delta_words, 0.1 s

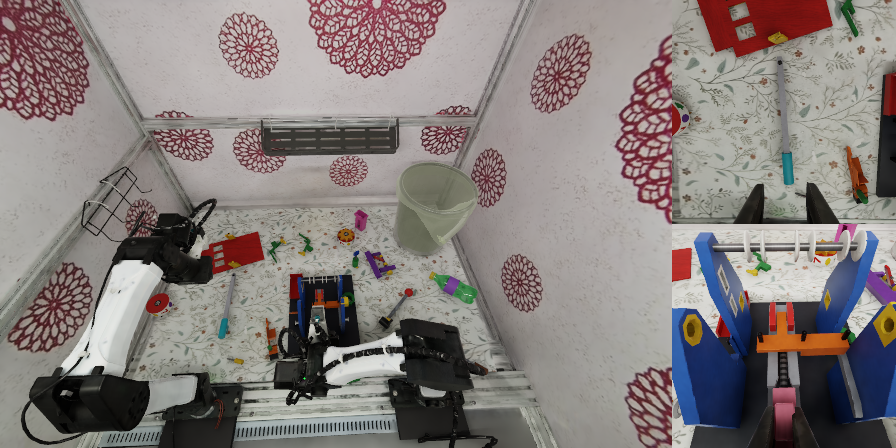R -42 771 276, -3 51 86, 100 -1 4, 12. L -363 651 370, 0 95 32, 100 -1 4, 26. Camera 884, 0 76 65, 100 0 0

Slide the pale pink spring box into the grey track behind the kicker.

R down 3 near 3 tipnear 2 ccw 1 close 12 L right 0 close 1
